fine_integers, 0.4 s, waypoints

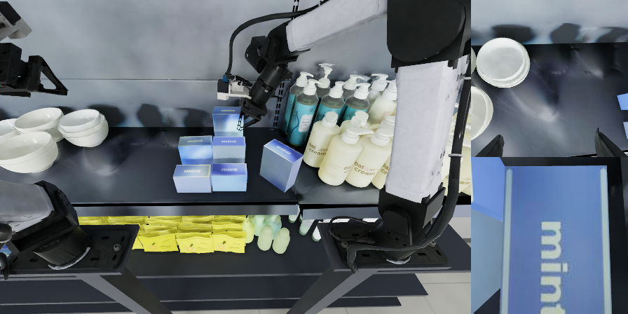R 341 -27 94, 4 48 -87, 100 -4 2, 39. L 214 378 244, 66 -10 -75, -7 -100 7, 75. Camera -165 3 404, 75 -2 -66, -2 -100 1
34114,-2736,9368,-19808,-19155,-5310,3885,21448,37774,24443,28528,-594,10786,7474

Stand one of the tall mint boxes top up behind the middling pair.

33331,-2324,9140,-19387,-19220,-5155,3464,21344,37777,24175,28534,-546,10659,7480
